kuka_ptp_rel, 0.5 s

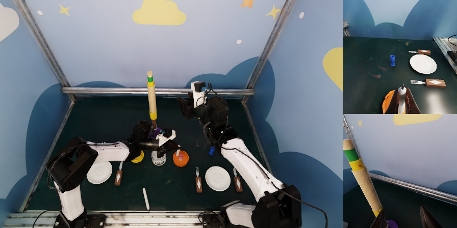R joints 19 74 61 8 -13 3, 399 -125 360, 84 53 -10, 52 -85 -9, 49. L joints -40 108 57 31 45 14, 287 -99 150, 4 -96 -27, -100 -5 2, 12. Camera -125 -53 885, 64 -2 -77, -1 -100 2

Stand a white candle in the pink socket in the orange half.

R: PTP_REL {A1 0.00, A2 0.23, A3 0.00, A4 0.00, A5 0.00, A6 0.00}
R: GRIP(49.9)
L: PTP_REL {A1 -0.11, A2 3.92, A3 -1.19, A4 5.31, A5 -0.10, A6 -0.23}
L: GRIP(7.0)
